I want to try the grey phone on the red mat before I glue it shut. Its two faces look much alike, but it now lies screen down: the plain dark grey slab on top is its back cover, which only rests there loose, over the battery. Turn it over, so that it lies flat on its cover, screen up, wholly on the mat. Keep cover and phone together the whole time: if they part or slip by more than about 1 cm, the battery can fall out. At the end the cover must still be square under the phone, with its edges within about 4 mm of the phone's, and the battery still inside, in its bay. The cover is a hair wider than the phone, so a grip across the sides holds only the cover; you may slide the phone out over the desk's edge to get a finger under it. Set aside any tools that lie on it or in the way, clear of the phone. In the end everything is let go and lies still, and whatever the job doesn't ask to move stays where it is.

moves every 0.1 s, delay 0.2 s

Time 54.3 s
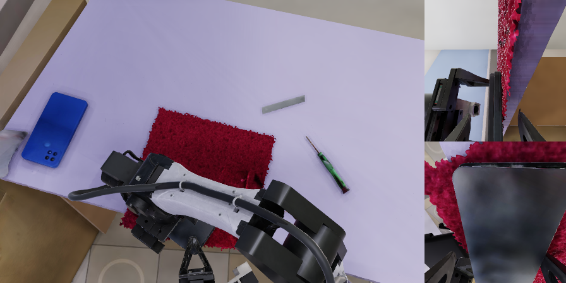C569 R479735298502600497558501582092 L489735289491501600499600499051

hold
hold
hold
hold
hold
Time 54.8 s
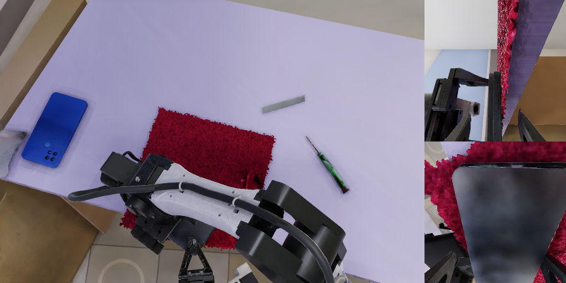C569 R479735298503600497558501582092 L489735289491501600500600499051

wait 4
R502500502501501499500
R503500504503501498500
R504500506503501498500
R504500506503501498500
R503500505503500499500
R503500505503500499500
R503500505503500498500
R502500505
R502500505
R502500505
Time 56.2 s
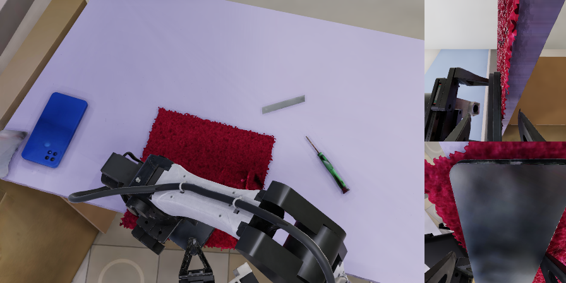C569 R480736298503600498558500581092 L489735289491501600500600499051

R502500505
R502500505
R502500505
R501500505
R501500504
R500500503
R500500502
hold
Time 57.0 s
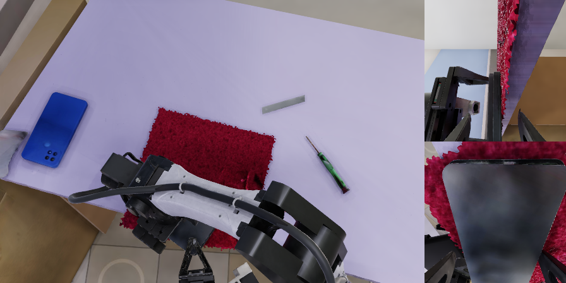C569 R480736299504600499558498581092 L489735289491501600500600499051

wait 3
R499500500
R499500499
R499500499502500499500
R499501499503500499500
R499501499504500498500
R500501500505501498500
R500501500506501498500
R501501500506501498500
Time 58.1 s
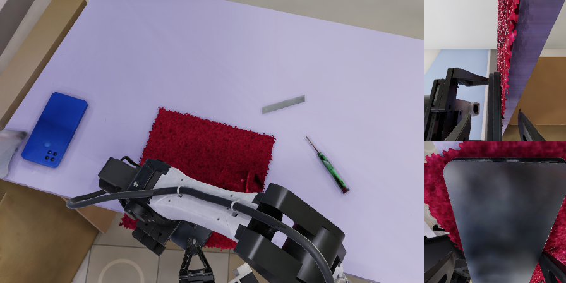C569 R480736298506600503557494582092 L489735289491501600500600499051

R499500501506500498500
R499499502506500499500
R498498503506501499500
R499499503506501499500
R499498505505501499500
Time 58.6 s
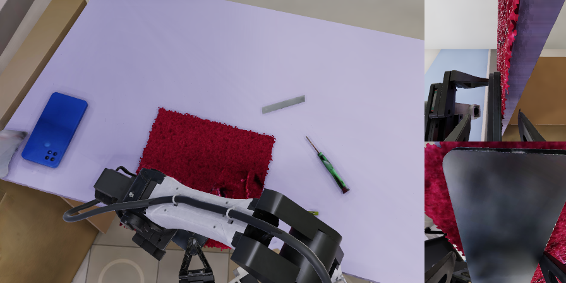C569 R481736298510599509557487581092 L489735289491501600500600499051

R501499506503501500500
R502499508
R503499510
R503499511
R504499513
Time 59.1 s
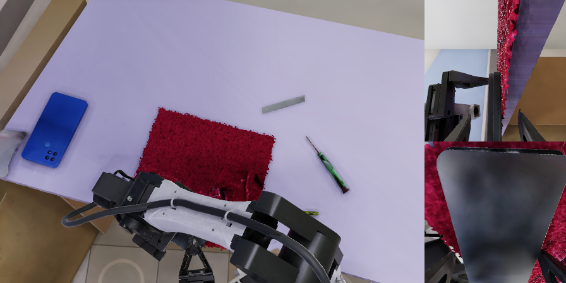C569 R481736298512599512557484581092 L489735289491501600500600499051

R504499511
R504499511
R505498512
R505498512
R504498512501500500500
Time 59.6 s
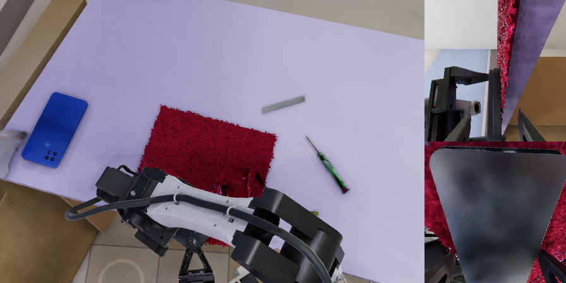C569 R482736300512599512557484580092 L489735289491501600500600499051

R503497510
R502497508
R501497508
R501497508
R501497508
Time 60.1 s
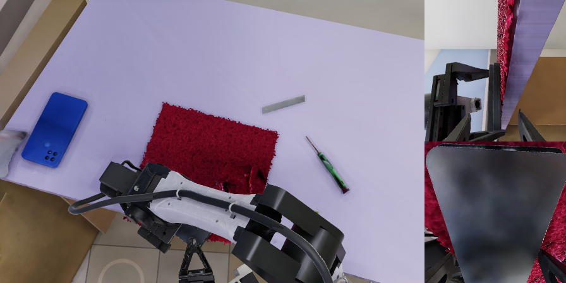C569 R483737301512599511557484581092 L489735289491501600500600499051

R501497507
R501497507
R500497506
R500497506
R500497506
R500497506
R500497506
R500497506
R499497505
R499497504
R498497502
